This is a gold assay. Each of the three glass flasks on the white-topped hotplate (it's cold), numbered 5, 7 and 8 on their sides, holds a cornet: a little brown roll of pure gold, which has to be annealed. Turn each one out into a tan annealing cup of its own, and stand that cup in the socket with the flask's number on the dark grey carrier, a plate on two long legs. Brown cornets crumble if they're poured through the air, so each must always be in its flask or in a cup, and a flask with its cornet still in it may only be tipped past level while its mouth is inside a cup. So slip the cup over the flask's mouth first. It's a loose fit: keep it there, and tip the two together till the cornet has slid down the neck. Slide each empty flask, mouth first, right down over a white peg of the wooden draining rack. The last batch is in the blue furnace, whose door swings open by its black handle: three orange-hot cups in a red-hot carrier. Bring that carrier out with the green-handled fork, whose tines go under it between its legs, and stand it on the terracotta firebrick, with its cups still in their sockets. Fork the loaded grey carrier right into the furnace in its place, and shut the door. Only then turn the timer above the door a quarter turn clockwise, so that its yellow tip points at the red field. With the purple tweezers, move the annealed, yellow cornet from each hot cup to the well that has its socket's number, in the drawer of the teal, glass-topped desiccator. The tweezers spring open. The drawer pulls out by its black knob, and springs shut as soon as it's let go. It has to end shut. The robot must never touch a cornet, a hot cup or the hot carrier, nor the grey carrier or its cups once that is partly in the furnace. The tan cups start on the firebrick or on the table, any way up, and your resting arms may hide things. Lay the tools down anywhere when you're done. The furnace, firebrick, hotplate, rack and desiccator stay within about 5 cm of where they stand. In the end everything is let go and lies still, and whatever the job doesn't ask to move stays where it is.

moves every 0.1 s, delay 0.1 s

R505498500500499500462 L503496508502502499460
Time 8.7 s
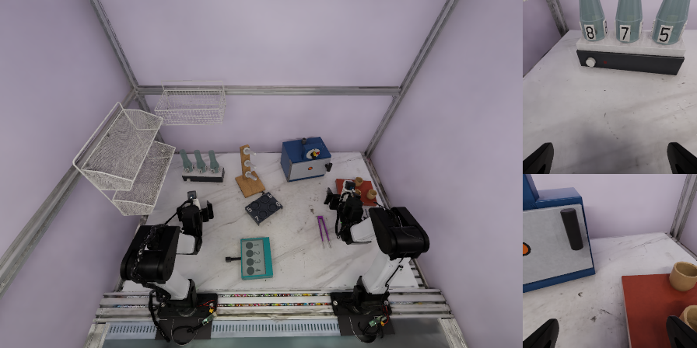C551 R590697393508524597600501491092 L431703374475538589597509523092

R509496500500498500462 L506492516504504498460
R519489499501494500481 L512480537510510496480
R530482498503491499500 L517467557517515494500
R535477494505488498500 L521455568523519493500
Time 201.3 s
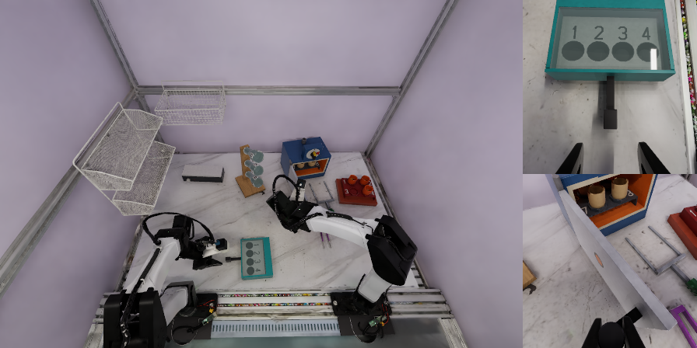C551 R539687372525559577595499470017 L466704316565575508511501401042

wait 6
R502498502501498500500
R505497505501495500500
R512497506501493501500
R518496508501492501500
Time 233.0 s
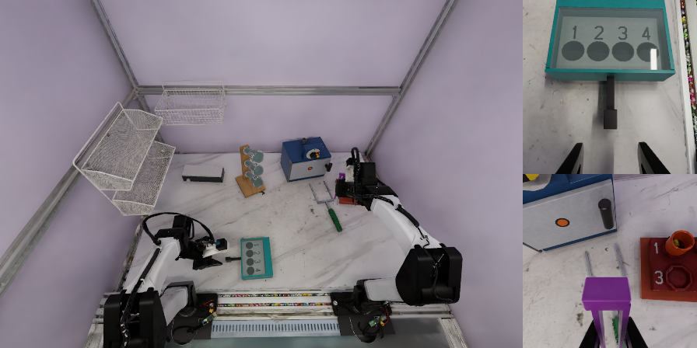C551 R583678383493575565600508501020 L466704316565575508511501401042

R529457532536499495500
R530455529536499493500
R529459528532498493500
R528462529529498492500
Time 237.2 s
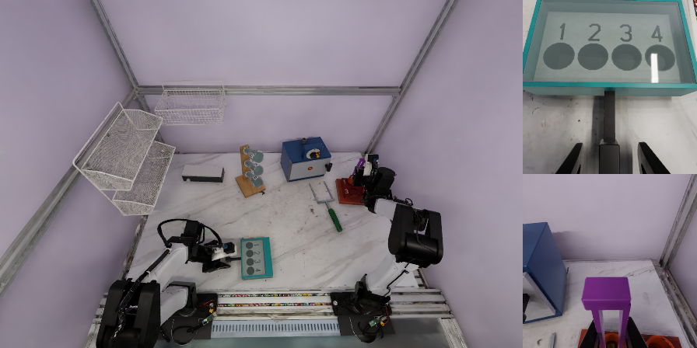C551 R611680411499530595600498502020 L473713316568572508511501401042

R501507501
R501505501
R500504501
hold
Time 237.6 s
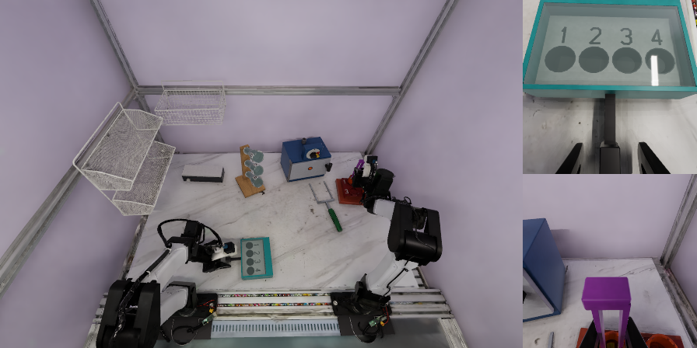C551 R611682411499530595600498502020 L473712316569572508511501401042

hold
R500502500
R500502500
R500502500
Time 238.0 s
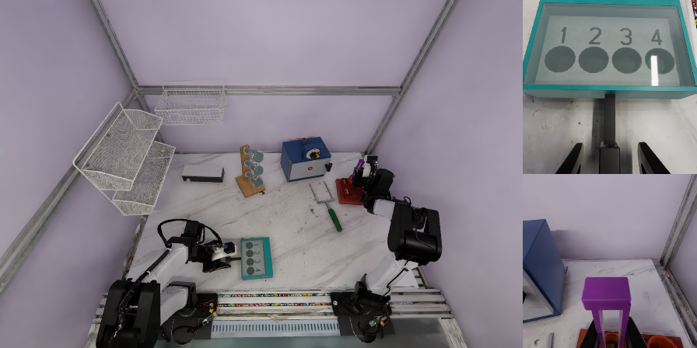C551 R611682411499529596600498502020 L473712316569572508511501401042

R501502500
hold
hold
hold
hold
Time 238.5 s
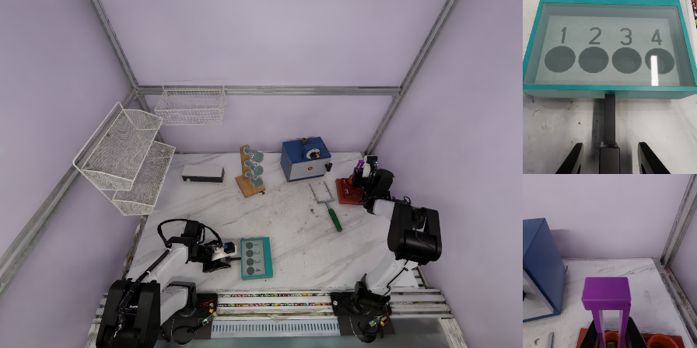C551 R611682411499530595600498501020 L473712316569572508511501401042

R500500500499500500493 L500500500500500500467
R500500500499500500493 L500500500500500500467
L500500500500500500484
hold
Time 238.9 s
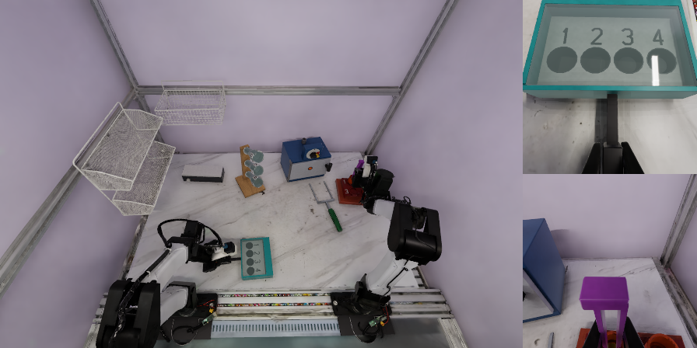C551 R611682411499530595600498501016 L473712316569572509511501401014

hold
hold
L500501499499500500505
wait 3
R500497500 L498500499
R500493500 L496501499
R500484501 L491500499
R500475501 L487500499
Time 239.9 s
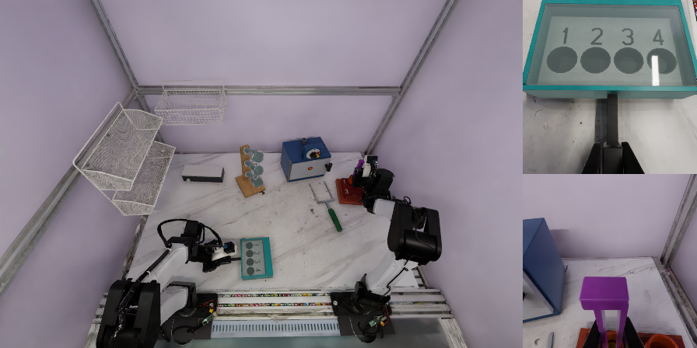C551 R611682412499531595600499501016 L473712316569571509512501401014

R500465500 L484500498
R500455500503500499500 L483500498
R490453498504498498500 L482500499
R482458497504497498500 L481500499
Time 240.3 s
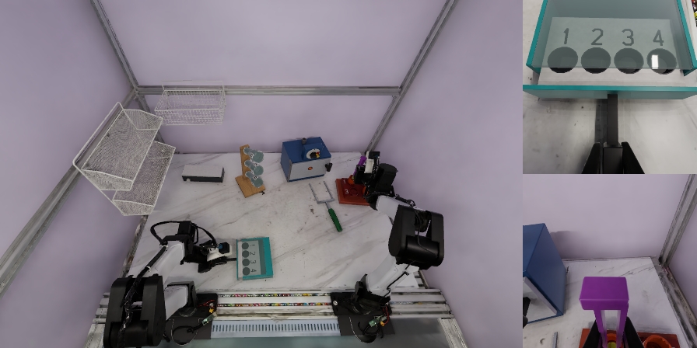C551 R611678412500534594600500501016 L469712316570571509512501401014

R464470493503493499500 L481500499
R449478491503490499500 L481499499501502502500
R437484486504488499500 L481499499
R433490481504487499500 L480500498
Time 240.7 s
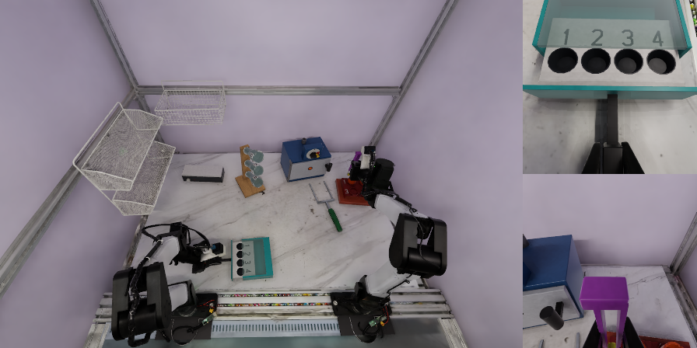C551 R600669410493533594600499508016 L464712315570570509512501401014

R433496477503487500500 L482500498
R435496477503487500500 L485500499
R436494477504487501500 L489500499
R436492477505486501500 L492500500
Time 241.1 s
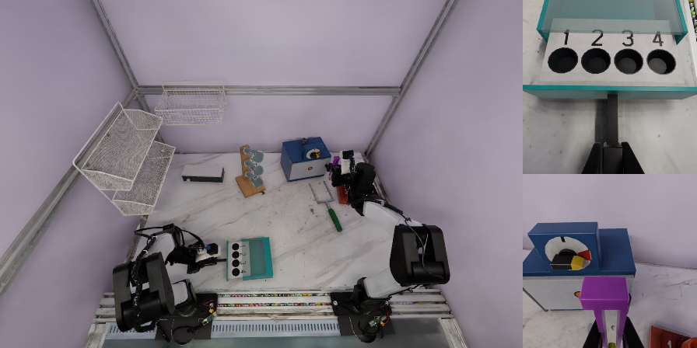C551 R576670403477534591597499525016 L460712315571570509512501401014

R436492476506486501500 L494500500
R435492476506486502500 L495500500
R434489476507486502500 L495500500
R433487475507485503500 L495500500
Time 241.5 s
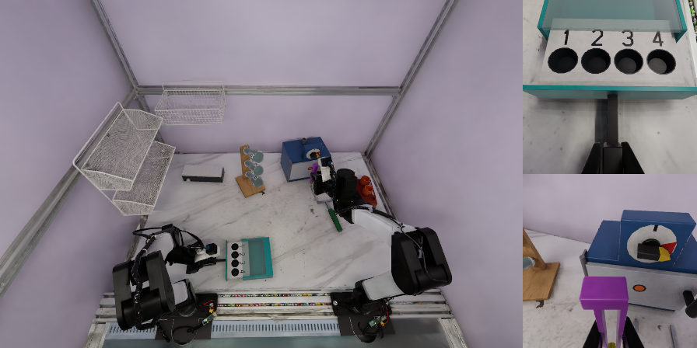C551 R553672394461535585591498542016 L459712315571570509512501401014

R433486473507485504500 L496500500
R433488471507485504500 L497500500
R434491467506485504500 L497500500
R434493465505486504500 L497500500
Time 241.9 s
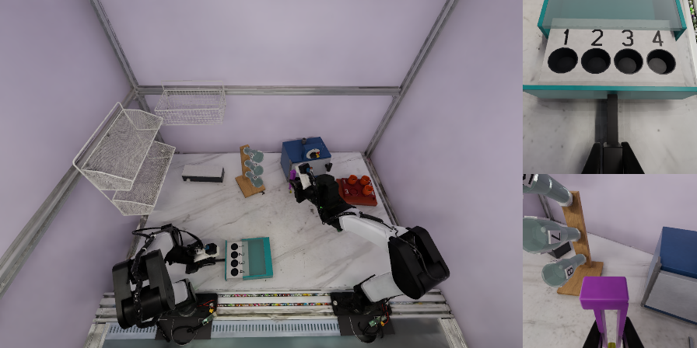C551 R529671383445533577581498559016 L458712315570571509511501401014

R436496462504486504500 L498500499
R438497459504486504500
R441495456504486505500
R442493453504485506500
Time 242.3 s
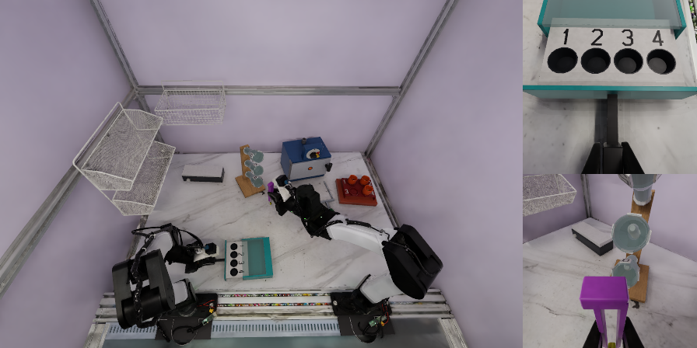C551 R507673368431533565568498573016 L458712315570571509511501401014

R445492449504485506500
R447492446504485506500
R450491443504486507500
R453490442503486507500
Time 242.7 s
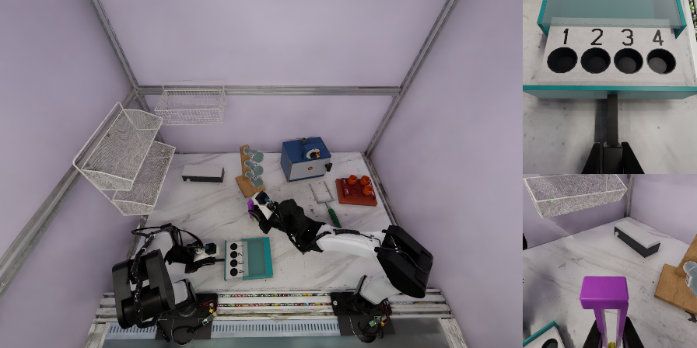C551 R489674348420532550552498585016 L458712315570571509511501401014

R462495451503489507500
R470499460503491507500
R481507478503496507500
R489515490502498507500
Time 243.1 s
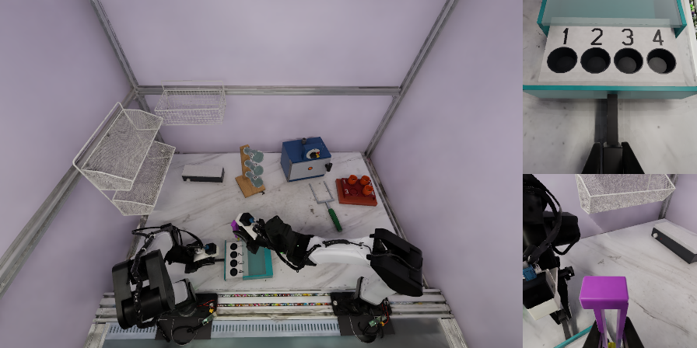C551 R478676332413532538540498592016 L458712315569571509511501401014

R496517498502500506500
R499513500502501506500
R499500500502501507500
R498491500502501508500
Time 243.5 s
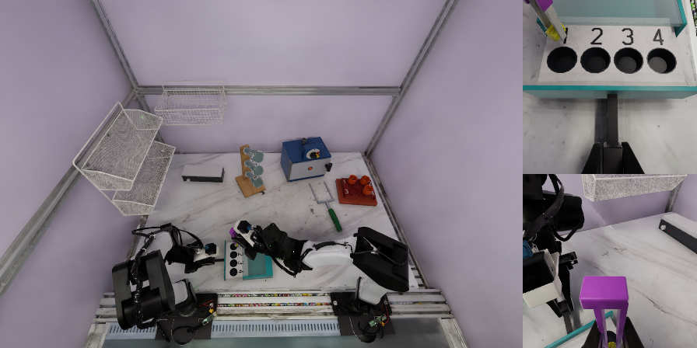C551 R476685329413532537538498592016 L458712315569572509511502401014

R498489499502500507500
R498492499502500506500
R499494498501500505500
R499495498501500505500
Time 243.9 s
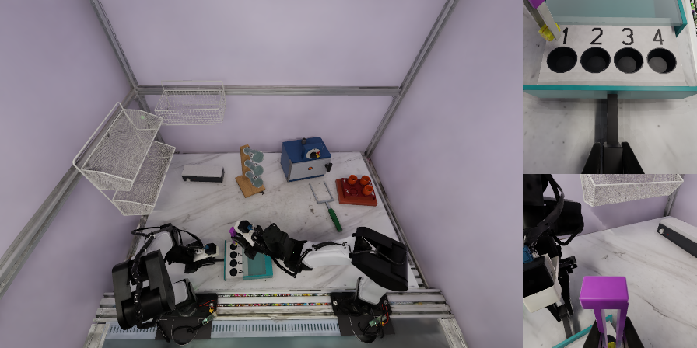C551 R476684329412529538539498592016 L458712315569572509511502401014

R499496498501500504500
R499496499
R499497500
R500498500
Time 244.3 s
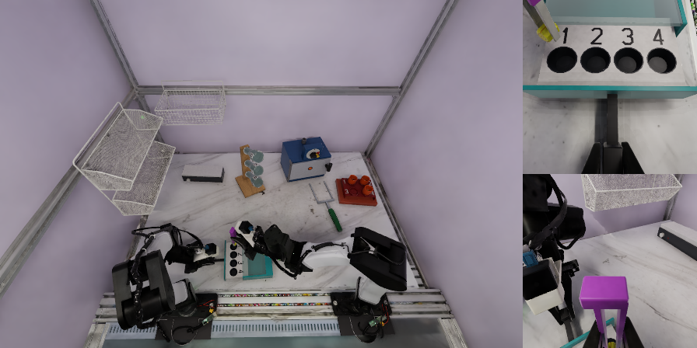C551 R476683329411526538539499592016 L458712315569572509511502401014

hold
hold
hold
hold
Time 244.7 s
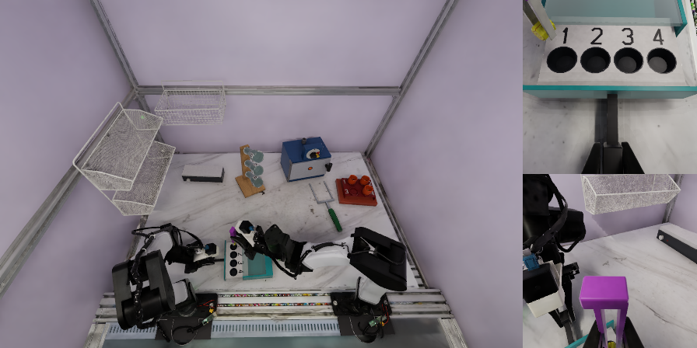C551 R476683329411525538539499592016 L458712315569572509511502401014

R500503500
R499505500
R497510500
R496513499501499500500
R497513499
R498510499
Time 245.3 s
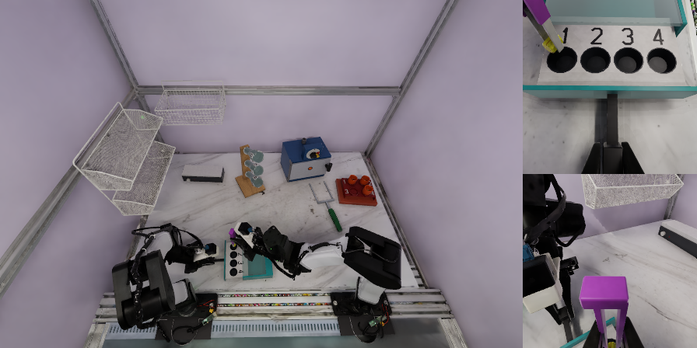C551 R475687329411526538539499592016 L458712315569572509511502401014

R498504500
R498501500
R499502500
R499505500
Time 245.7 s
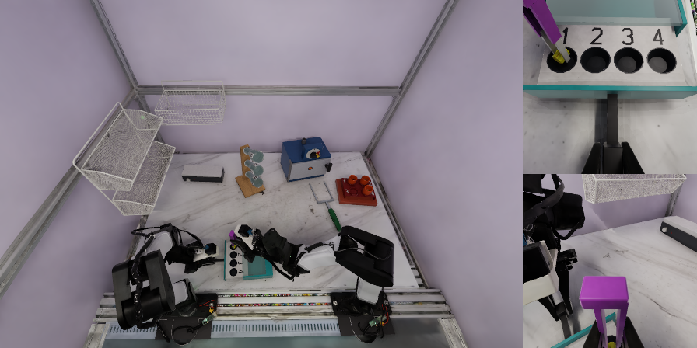C551 R475690329411526538539498592016 L458712315569572509511502401014

R499504500
R499503500
R499502500
hold
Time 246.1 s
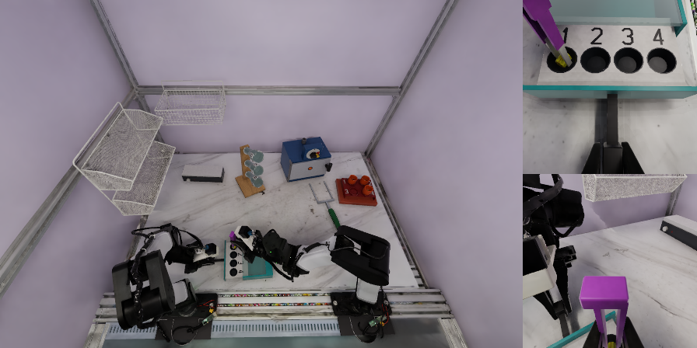C551 R475691329411525538539498592016 L458712315569572509511502401014

hold
hold
hold
hold
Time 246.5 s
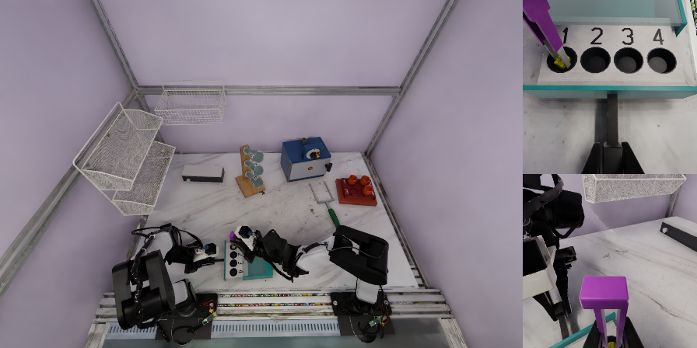C551 R475691329411524538539498592016 L458712315569572509511502401014

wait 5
R500501500500499499505
R500501500500499499505
hold
hold
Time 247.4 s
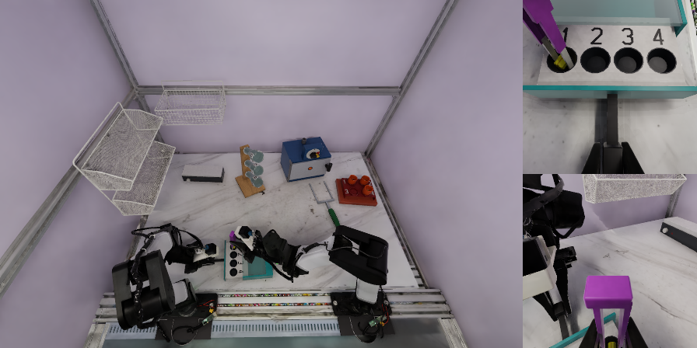C551 R475691329411524538539498592020 L458712315569572509511502401014

hold
hold
hold
hold
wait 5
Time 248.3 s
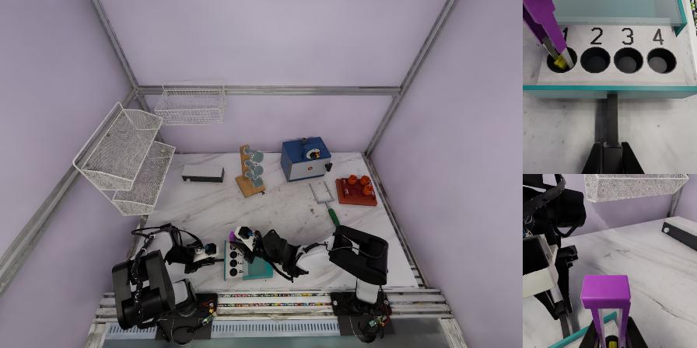C551 R474692328410525537538498593020 L458712315569572509511502401014

hold
R500498501
R500497501
R500497500
R500498500500501501495
R500498500500501501495
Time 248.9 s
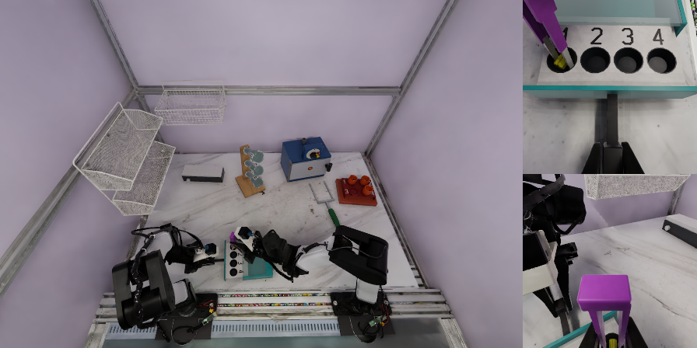C551 R475693328411526537538498593020 L458712315569572509511502401014

R500497501
R500497502
R500498502
R500498501
R500496501
R500494501
R500492501
R500489500
R500490501
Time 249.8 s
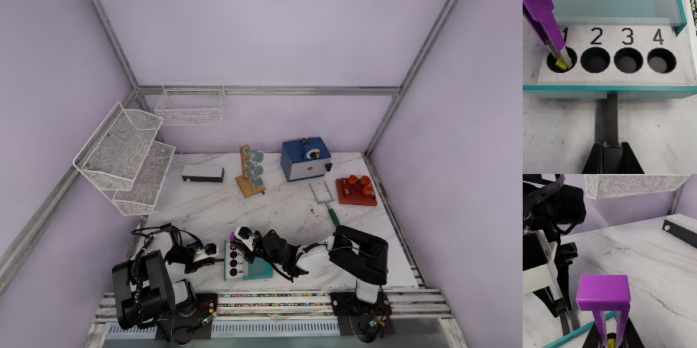C551 R475693328411526537538498593017 L458712315569572509511502401014

R500490501
R499490501
R499490501
R499490501
R499490502
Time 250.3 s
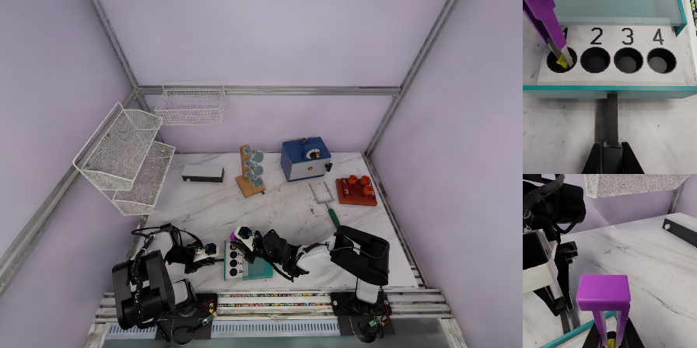C551 R475693328411527537537498593017 L458712315569572509511502401014

R499490502
R499491502
R498493501
R498495501
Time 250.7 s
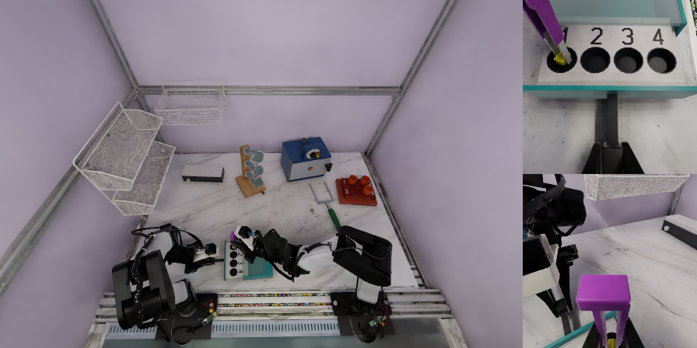C551 R475691328411526537538498593017 L458712315569572509511502401014

R499497501
R499499500
hold
hold
R500500500500500500505
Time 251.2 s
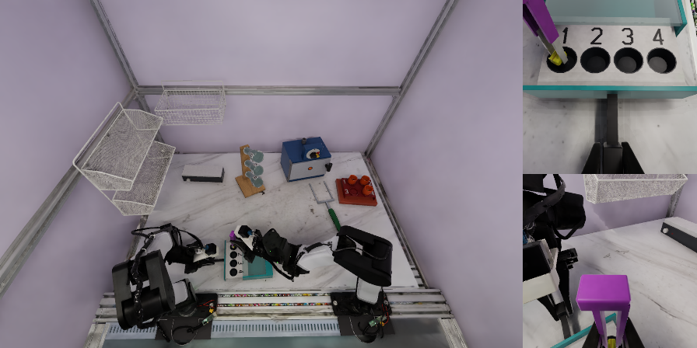C551 R475690328411526537538498592017 L458712315569572509511502401014

R500500500500500500505
hold
hold
hold
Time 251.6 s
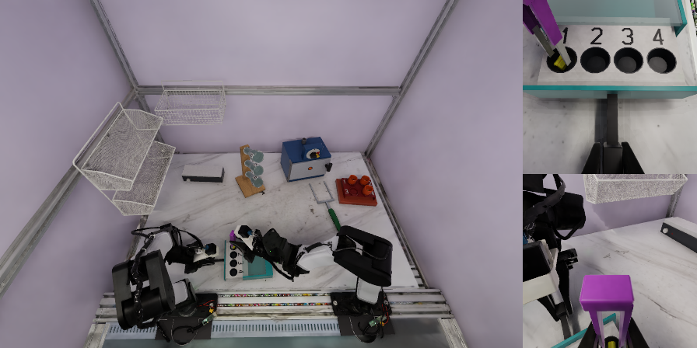C551 R475690328411525537538498592021 L458712315569572509511502401014

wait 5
R500496500
R499492501
R498482501
R498473501
R500468500
R501467500
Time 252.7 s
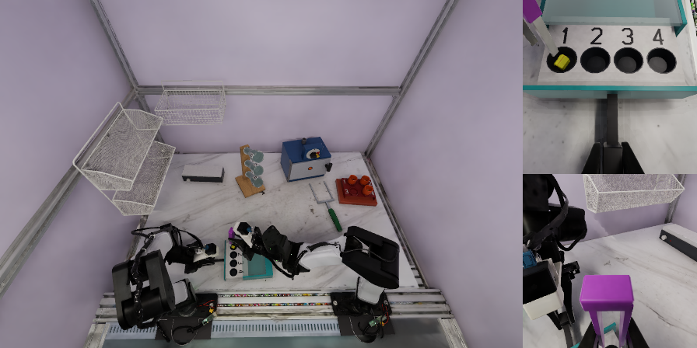C551 R474683329410523538538498592021 L458712315569572509511502401014

R508474508499502497500
R514482516498504495500
R525492533498508494500
R535497549497512494500
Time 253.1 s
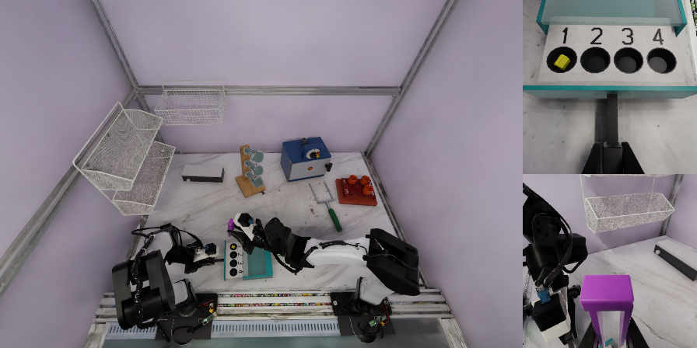C551 R476670331411521540540498591021 L458712315569572509511502401014

R544500559498514495500
R549501561498515495500
R553500557498514496500
R555500553498514496500
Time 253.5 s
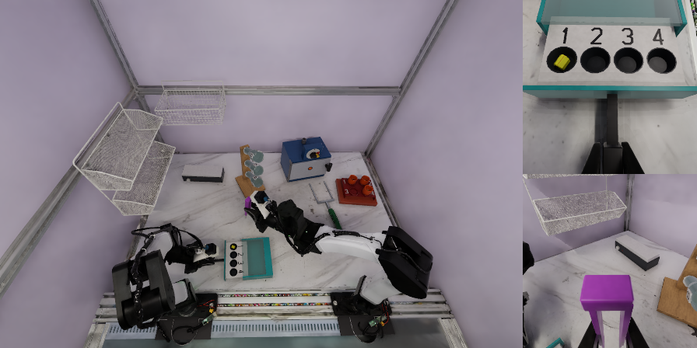C551 R488668350420524555556498583021 L458712315569572509511502401014

R558499548498513497500
R560501544498513497500
R562502539498513496500
R564504536498513496500
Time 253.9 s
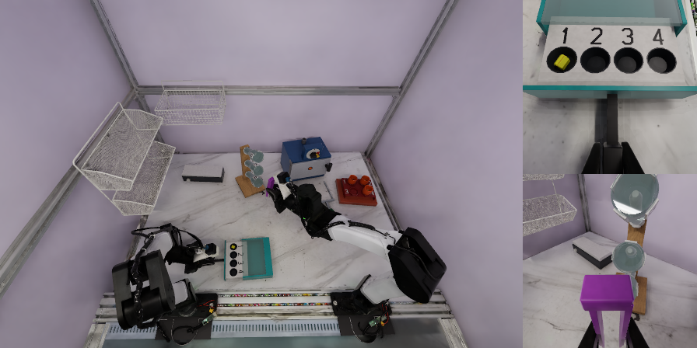C551 R512664372435525572574499567021 L458712315569572509511502401014

R566505530498513496500
R567506527497513496500
R568507521496513496500
R569510517496513496500
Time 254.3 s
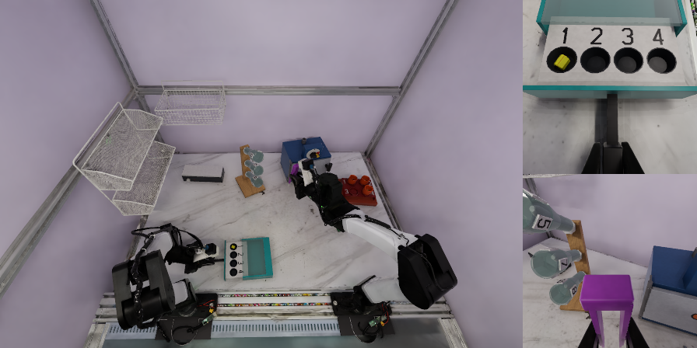C551 R535661386451525583586499551021 L458712315569572509511502401014

R569511512495513497500
R570512509495513497500
R569514503494513497500
R569515499494512497500
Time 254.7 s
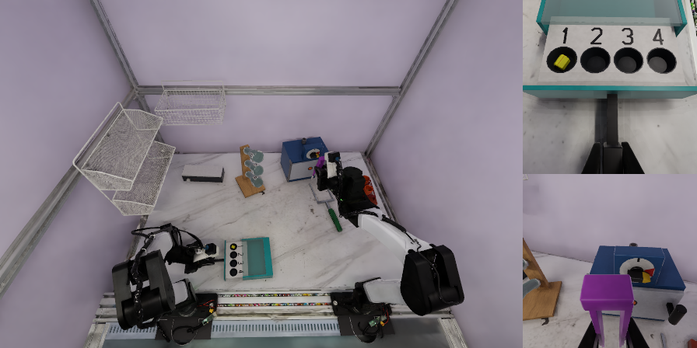C551 R561658393469526592595499532021 L458712315569572509511502401014

R568516494494512498500
R567516491494512498500
R563517488493512498500
R561517487493512499500
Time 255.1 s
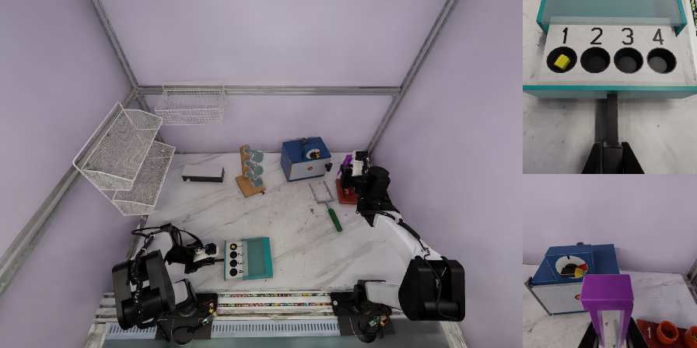C551 R584656393486526595599499515021 L458712315569572509511502401014

R556519489493509499500
R552521493494507500500
R546524501494503500500
R542526510495499500500
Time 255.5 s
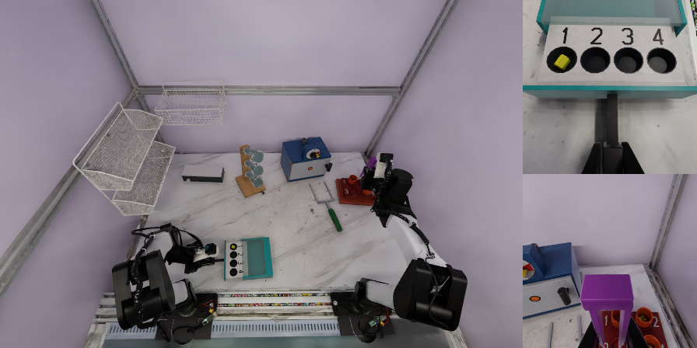C551 R608657390504529596600499496021 L458712315569572509511502401014

R538529516496496499500
R535524519499495499500
R522520515502494498500
R512518512503493497500
